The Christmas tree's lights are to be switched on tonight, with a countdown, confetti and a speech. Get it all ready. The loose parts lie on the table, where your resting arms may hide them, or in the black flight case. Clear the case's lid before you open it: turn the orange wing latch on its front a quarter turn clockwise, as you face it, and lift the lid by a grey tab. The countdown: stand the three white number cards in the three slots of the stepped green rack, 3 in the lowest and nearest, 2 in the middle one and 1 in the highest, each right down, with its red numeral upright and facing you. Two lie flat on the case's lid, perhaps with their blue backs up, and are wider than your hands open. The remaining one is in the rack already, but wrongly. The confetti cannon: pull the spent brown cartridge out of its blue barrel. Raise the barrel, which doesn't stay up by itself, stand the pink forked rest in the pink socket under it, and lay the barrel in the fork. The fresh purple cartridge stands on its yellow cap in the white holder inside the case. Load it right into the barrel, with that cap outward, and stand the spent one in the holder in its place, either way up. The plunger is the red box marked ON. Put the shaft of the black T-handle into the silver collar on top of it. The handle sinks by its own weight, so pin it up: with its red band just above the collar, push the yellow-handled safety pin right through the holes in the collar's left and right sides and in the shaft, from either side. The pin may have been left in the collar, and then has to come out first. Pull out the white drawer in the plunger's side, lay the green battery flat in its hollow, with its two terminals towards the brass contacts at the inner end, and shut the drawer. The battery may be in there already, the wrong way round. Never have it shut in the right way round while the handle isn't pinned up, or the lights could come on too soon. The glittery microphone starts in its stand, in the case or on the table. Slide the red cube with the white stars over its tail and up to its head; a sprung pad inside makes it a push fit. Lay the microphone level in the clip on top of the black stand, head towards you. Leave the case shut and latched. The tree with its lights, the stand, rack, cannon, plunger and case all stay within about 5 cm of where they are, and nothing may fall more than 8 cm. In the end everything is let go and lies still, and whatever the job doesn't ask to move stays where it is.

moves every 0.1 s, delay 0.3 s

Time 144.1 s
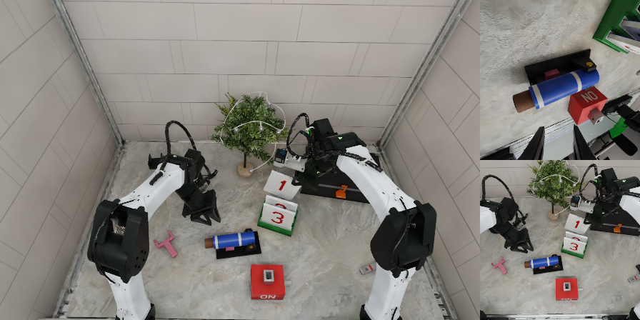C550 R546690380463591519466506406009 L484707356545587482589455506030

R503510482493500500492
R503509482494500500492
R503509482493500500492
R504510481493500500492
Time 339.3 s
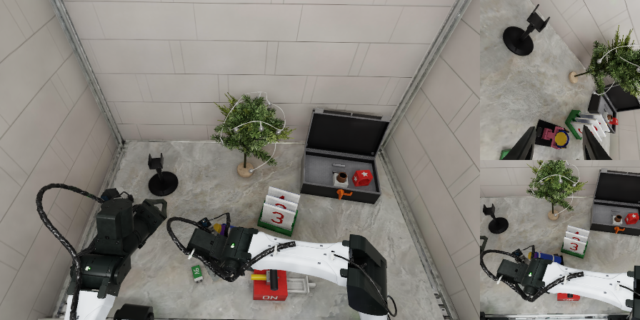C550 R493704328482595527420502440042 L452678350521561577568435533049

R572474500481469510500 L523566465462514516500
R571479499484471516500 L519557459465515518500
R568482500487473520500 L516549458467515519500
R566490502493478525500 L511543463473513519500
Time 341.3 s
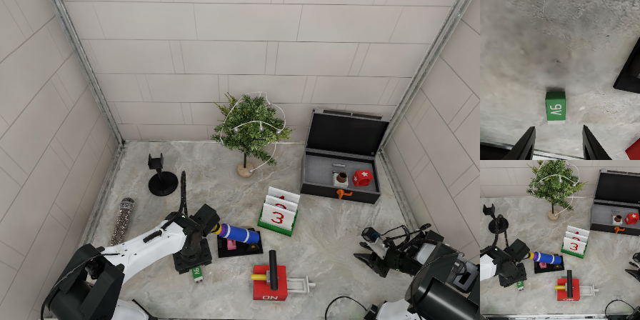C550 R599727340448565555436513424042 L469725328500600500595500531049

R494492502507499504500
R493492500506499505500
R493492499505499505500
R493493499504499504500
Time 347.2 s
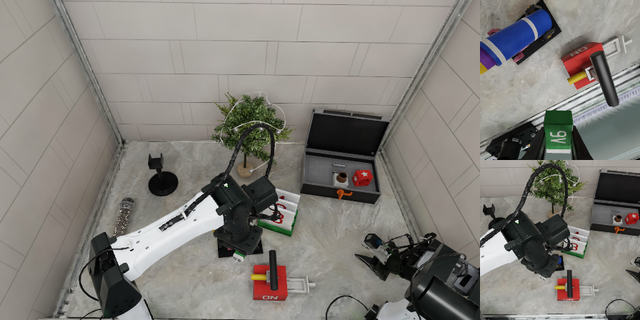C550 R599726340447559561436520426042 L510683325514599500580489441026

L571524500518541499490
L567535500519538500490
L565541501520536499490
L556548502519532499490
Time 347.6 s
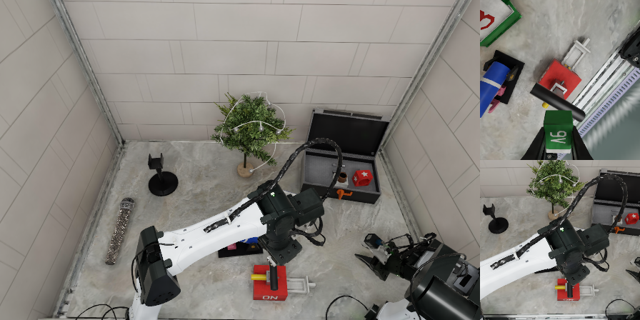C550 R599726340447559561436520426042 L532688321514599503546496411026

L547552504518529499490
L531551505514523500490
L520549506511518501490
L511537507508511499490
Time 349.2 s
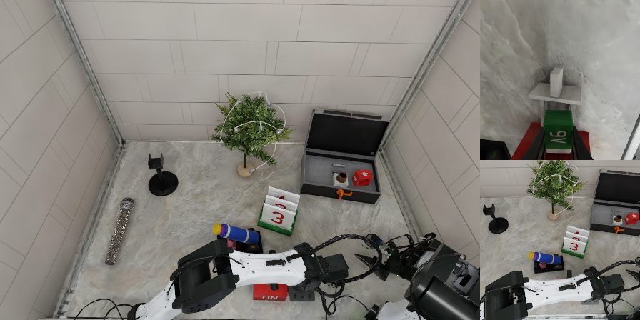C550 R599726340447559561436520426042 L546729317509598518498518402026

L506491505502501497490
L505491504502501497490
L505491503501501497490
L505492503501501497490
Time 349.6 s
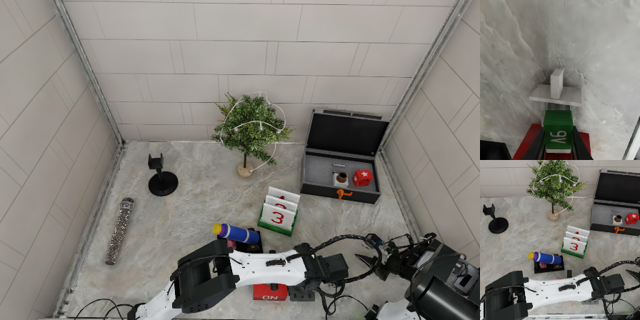C550 R599726340447559561436520426042 L546729317509598518498519402026

L504492502
L503492502
L503493502
L502496501
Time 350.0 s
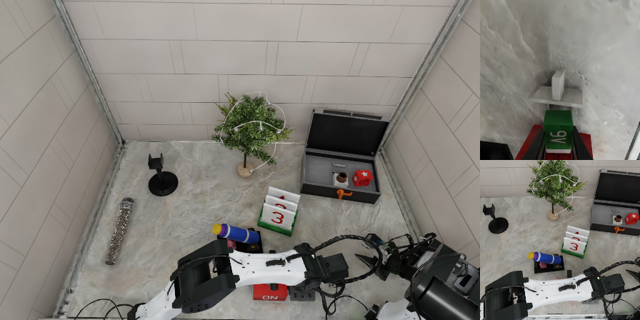C550 R599726340447559561436520426042 L547729317510598519497519402026

L501498501
hold
hold
hold
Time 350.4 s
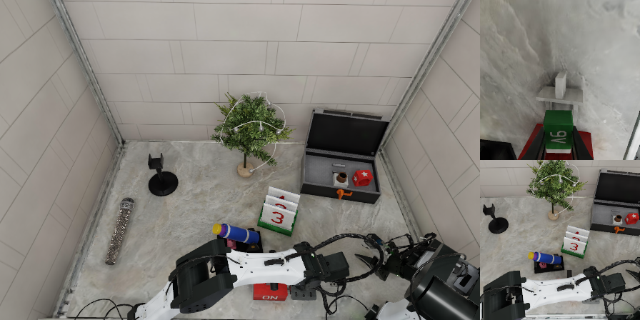C550 R599726340447559561436520426042 L547727317512597519497520402026

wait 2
L501500501
L501501503
L501501503
L499503501
L499504500
L498505499
L498504499
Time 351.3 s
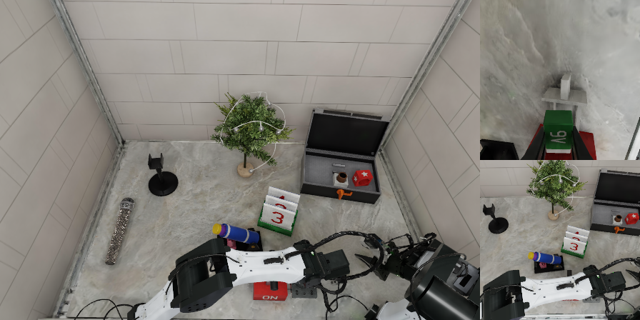C550 R599726340447559561436520426042 L548726319513597520498520402026

L498505499
L498504498
L498504499
L498504499
L498504499
L498504499
L498504499
L499504499
L499506498
L500507498
L499509497
L499510497
L499511496
L499512496
L499512496
L499512497
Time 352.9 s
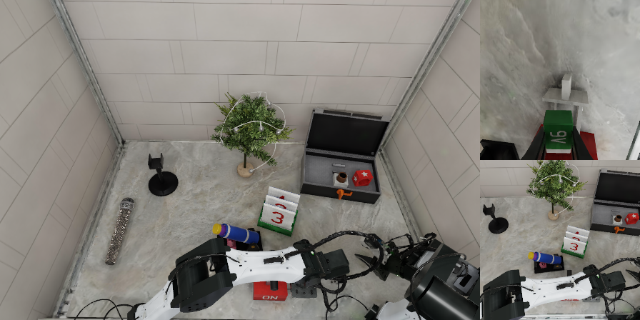C550 R599726340447559561436520426042 L548727319513597520498520402026

L498512497
L498511496
L497510495
L496508494
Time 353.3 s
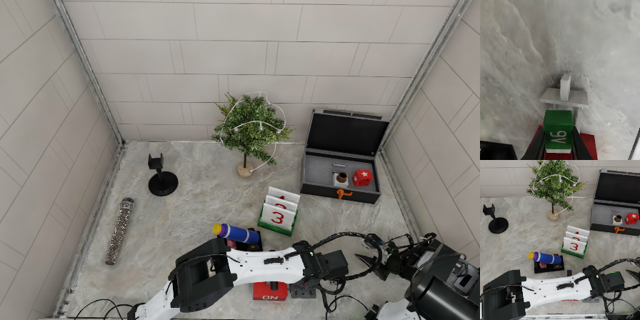C550 R599726340447559561436520426042 L548728319513597520498520402026

L496506494
L496504493
L497501493
L496500494499500500490
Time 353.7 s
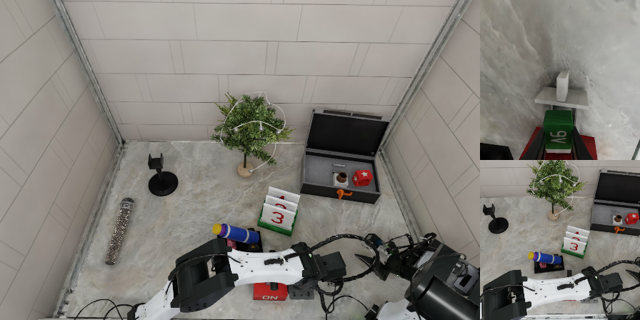C550 R599726340447559561436520426042 L546730318511597519497520402026

L498498495498499500490
L498497497
L498498497498499501490
L499498497
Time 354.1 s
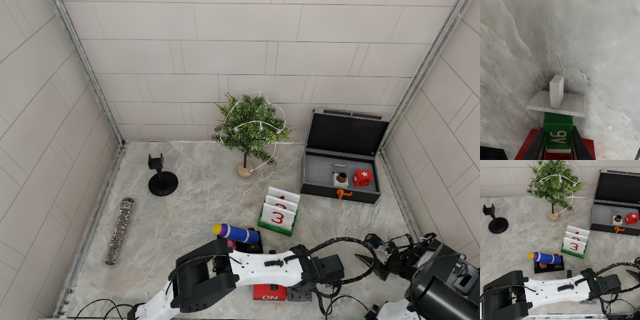C550 R599726340447559561436520426042 L545732318511598519497520402026

L499498496497499501490
L501498497497499501490
L501499497497500501490
L501501497496500502490
L499504497496500502490
L499506498496500503490
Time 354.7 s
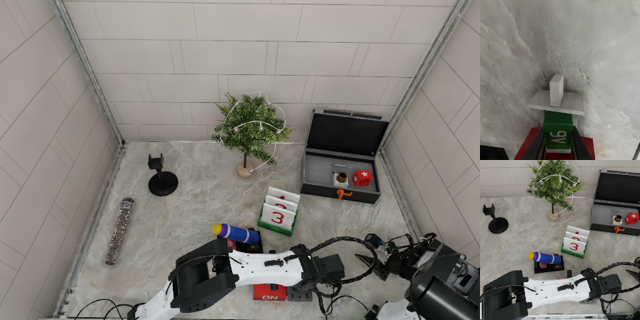C550 R599726340447559561436520426042 L545731317510598518497519402026

L498507500497499503490
L499507500497500504490
L498507500496500504490
L498507500496500504490
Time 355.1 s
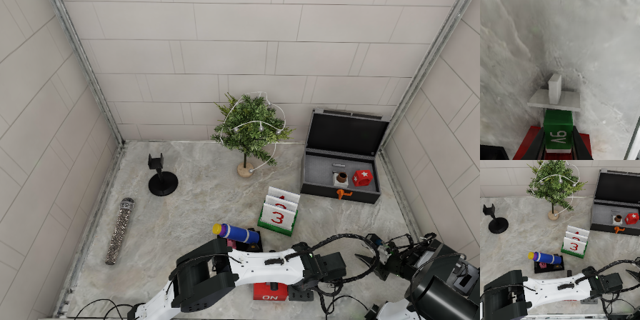C550 R599726340447559561436520426042 L546730317510598515497516401026

L498507500496500504490
L498507500496500504490
L498507499496501504490
L498507500496501504490
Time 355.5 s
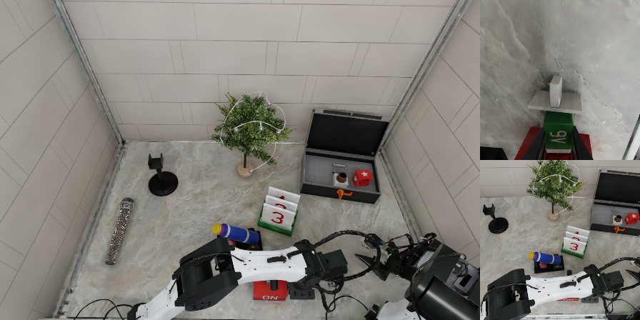C550 R599726340447559561436520426042 L546730317508599513497513401026

L498507500496501505490
L498507500496501505490
L497507500496501505490
L496507499495501505490
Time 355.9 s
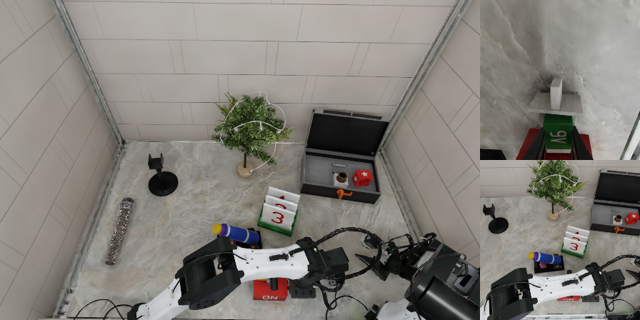C550 R599726340447559561436520426042 L547731317506599510497510401026

L496507499495501505490
L497507500495501505490
L496507499496501505490
L496507499496501505490
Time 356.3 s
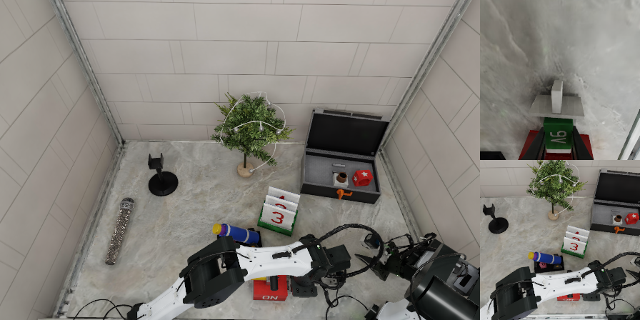C550 R599726340447559561436520426042 L547731318503600507497507400026

L497507500496501504490
L499507501496501504490
L498507501497501503490
L497507500498500503490
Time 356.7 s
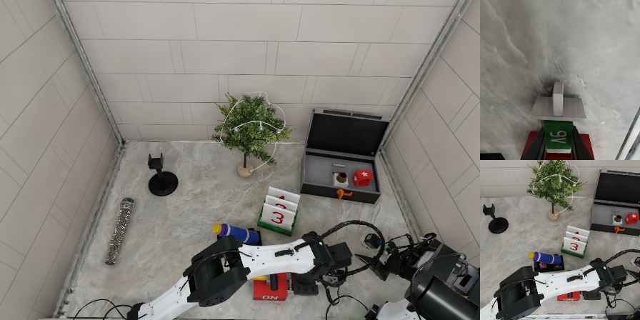C550 R599726340447559561436520426042 L547731318501600504497504400026

L497507499498501503490
L497507499498501503490
L497507499
L497507499
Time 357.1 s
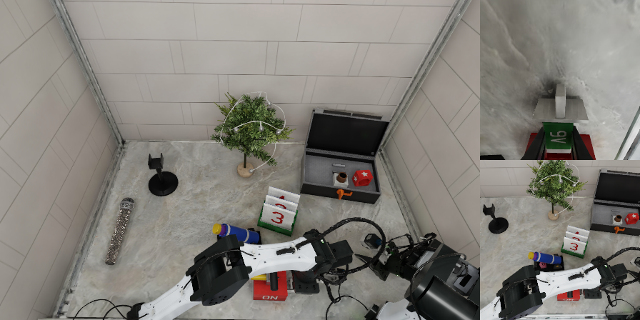C550 R599726340447559561436520426042 L548731318500600502497502400026

L497506499
L497506499
L497506499
L497506499
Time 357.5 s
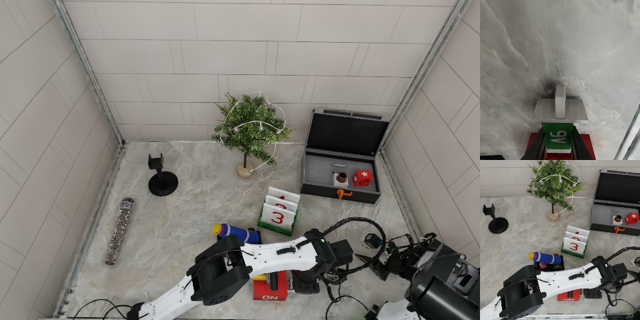C550 R599726340447559561436520426042 L548731318500600502496502400026

L497506499
L497506499
L497505499
L497504499
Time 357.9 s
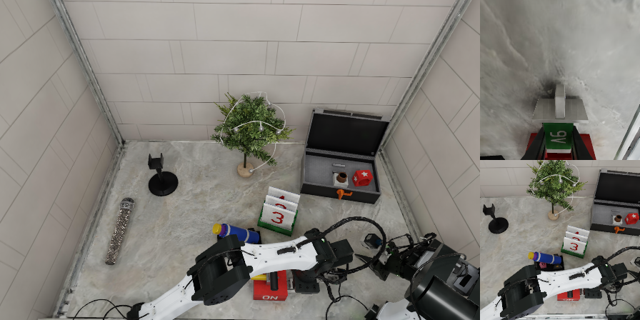C550 R599726340447559561436520426042 L548731318500600501496501400026

L497503499
L497503499
L497503499
L497503499
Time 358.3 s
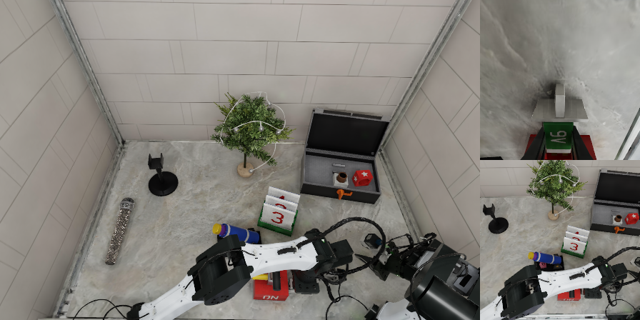C550 R599726340447559561436520426042 L548732318499600501496501400026

L497503499
L498503499
L498502500
L498502500
L498502500
L498502500
L498502500
L498502500
L498502500
L498502500
L498502500
L498502500500500501514
L498502500500500501512
L498502500500500500509
L502497501
L502497502
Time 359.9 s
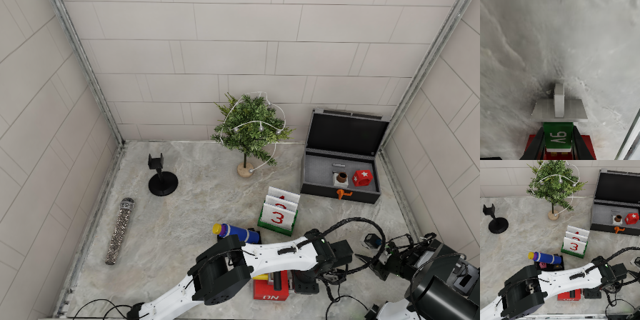C550 R599726340447559561436520426042 L547733317497600500496500400037

L502496502
L502496501
L502496501
L502496502
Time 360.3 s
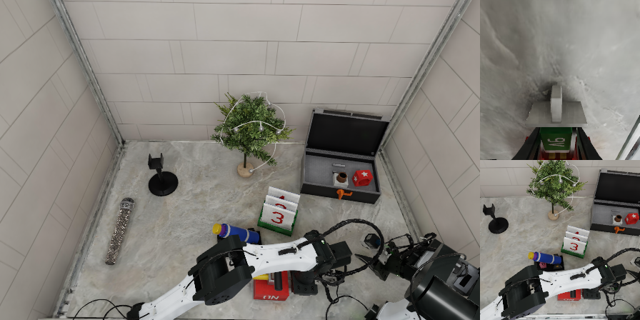C550 R599726340447559561436520426042 L546734317497600500496500400037

L502496501
L502496501
L502496502
L502496502
L502496501
L502496502
L502496502
L502496501
L502496501
L502496502
L502494501
L501492501
L501490501
L501489501
L501487501501499499500
L500485501
L500480501
L499475500501499500500
L501472501501499499500
L507467503502499496500
L511470504503500494500
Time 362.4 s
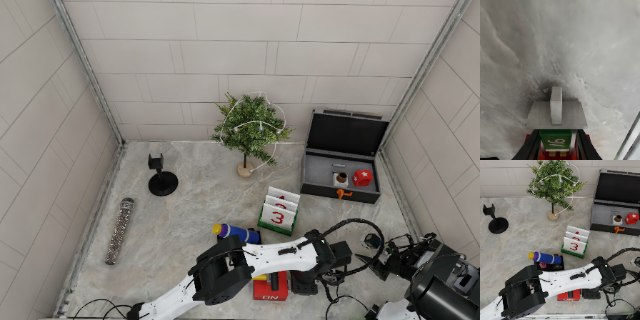C550 R599726340447559561436520426042 L545733317495600500496499400037

L510474504503499494500
L509478503502499494500
L510478503502499494500
L511478503503500494500
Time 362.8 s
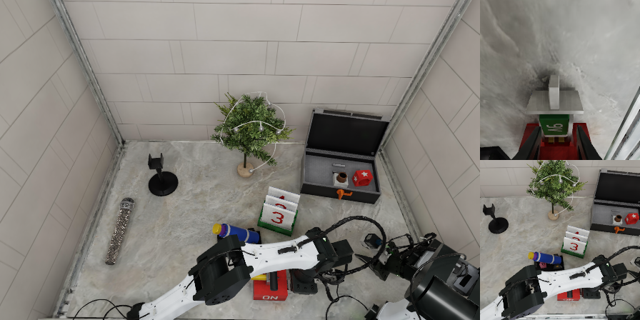C550 R599726340447559561436520426042 L544730317493600499496499400037

L511478504503499494500
L510481503502499494500
L506485502502500495500
L503489501501500497500
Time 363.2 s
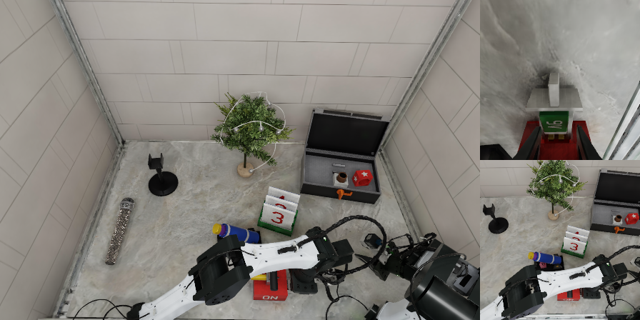C550 R599726340447559561436520426042 L545729317494600500496499400037

L503489501501500497500
L503490500501500497500
L502491501
L502494500
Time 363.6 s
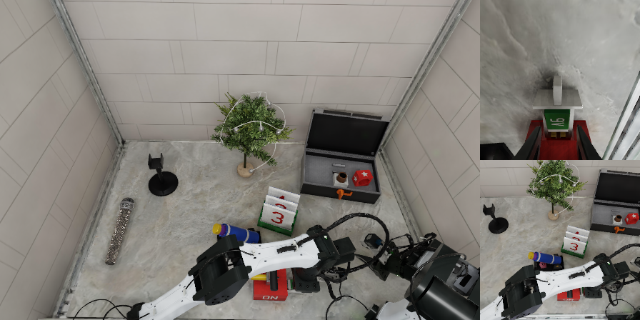C550 R599726340447559561436520426042 L546727318496600500496500400037

hold
L500502500
L500503500
L500503500
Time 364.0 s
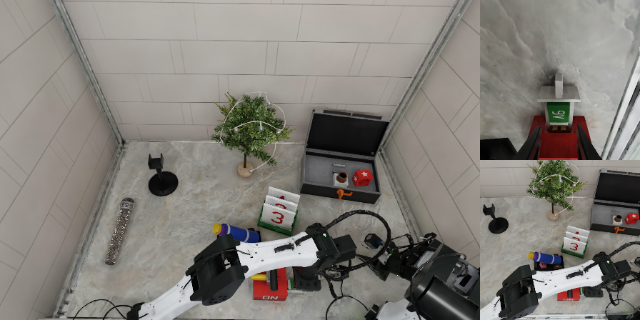C550 R599726340447559561436520426042 L547724318499600501496501400037

L500503500
L500503500
L500503500
L500503500
L500503500
L500503500
L502507500
L504510501500500499500
L504514500
L503517500
L501517500
L500517500
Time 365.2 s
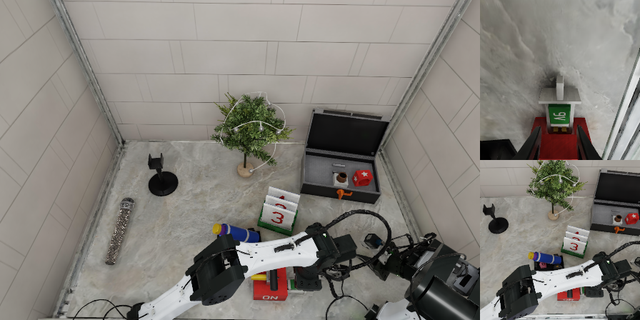C550 R599726340447559561436520426042 L548725318501600501496501400037

L499518499
L498518499
L497518499
L496519499
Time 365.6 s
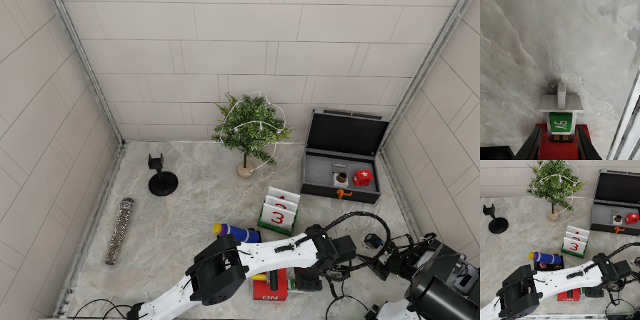C550 R599726340447559561436520426042 L549727318502600502496502400037

L496517498499500503500
L497514499
L498511499
L497511499
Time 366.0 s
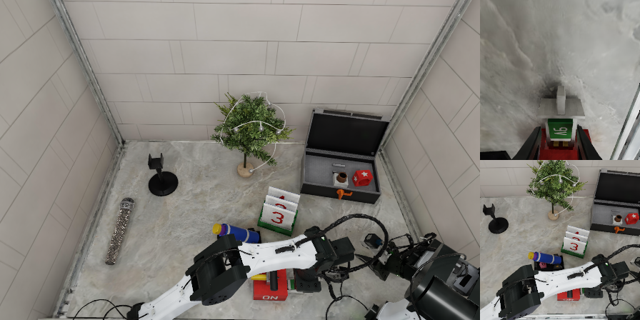C550 R599726340447559561436520426042 L549729318501600502496502400037

L496512499499500503500
L496512499499500503500
L496511499499500503500
L497509499
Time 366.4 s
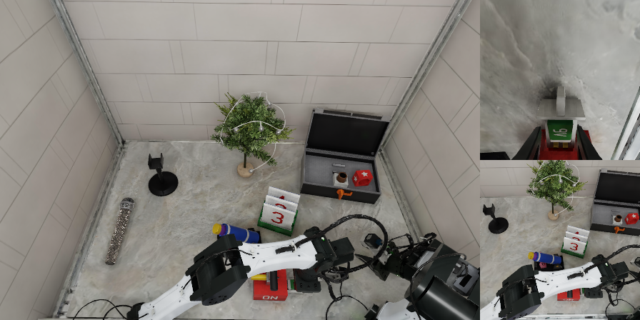C550 R599726340447559561436520426042 L549729318502600502496502400037

L498506499
L499502499
hold
hold
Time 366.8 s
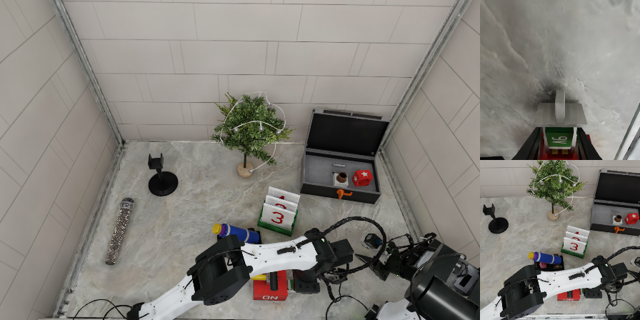C550 R599726340447559561436520426042 L548732318500600501496501400037

hold
L500499500500500500473
L500500500500500500473
L500500500500500500484
L500500500500500500484
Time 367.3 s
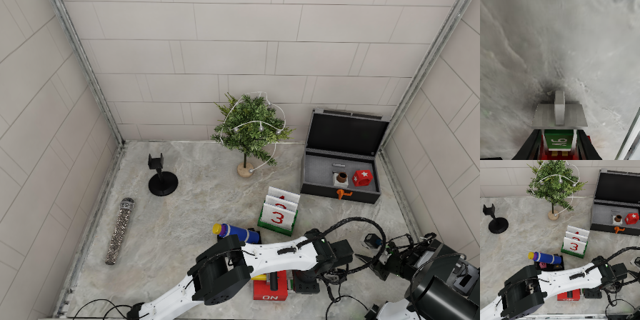C550 R599726340447559561436520426042 L548732318500600501496501400027

L500499500500500500484
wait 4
L499499500
L498498501
L496498500
L495498500
L494499500
L494499500
L495499500
L495499500
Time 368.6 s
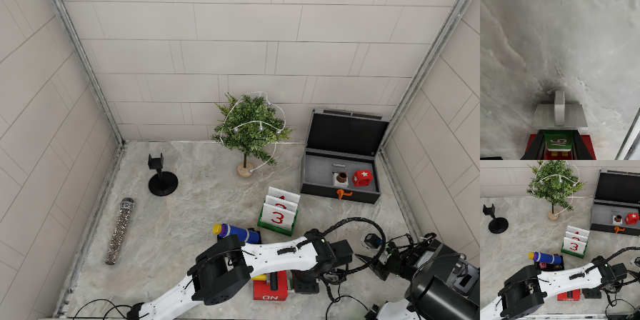C550 R599726340447559561436520426042 L547732318499600501496501400026

L494499500
L493499500
L494499500
L495499500
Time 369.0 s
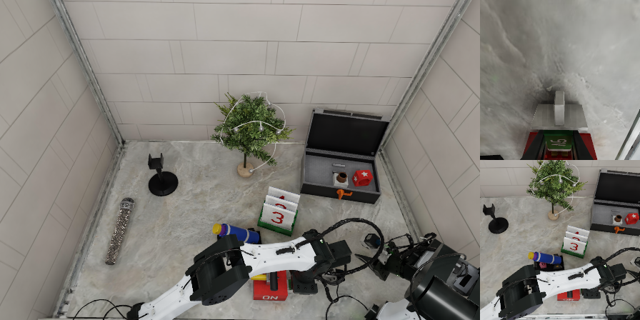C550 R599726340447559561436520426042 L546732318499600502496502400026

L496499500
L497499500
L497499500
L497499500
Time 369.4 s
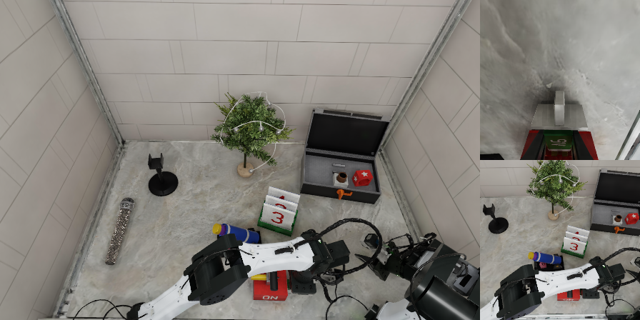C550 R599726340447559561436520426042 L546732318499600502496502400026

L497499500
hold
hold
hold
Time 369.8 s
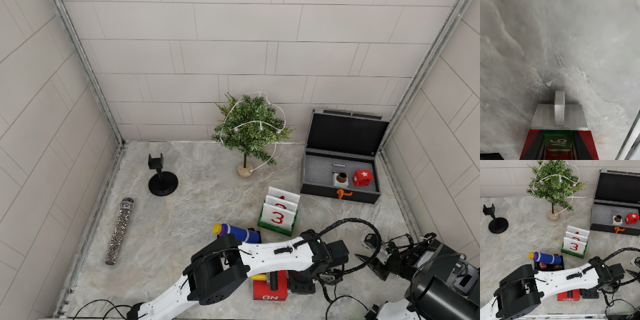C550 R599726340447559561436520426042 L545732318499600502496502400026

hold
L502499499
L504499498
L506498498
L507498498
L509498498
L511497498
L512498498
L512498499
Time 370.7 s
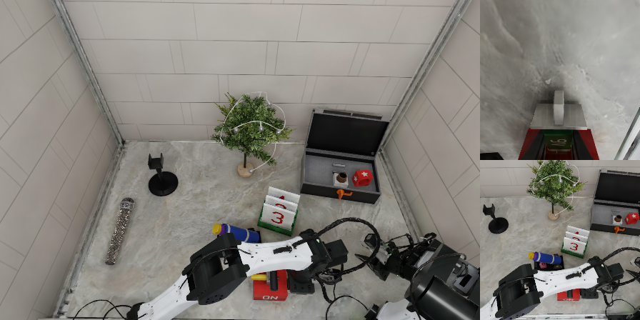C550 R599726340447559561436520426042 L545732318499600501496501400026

L513497500
L513497500
L514497499
L513497499
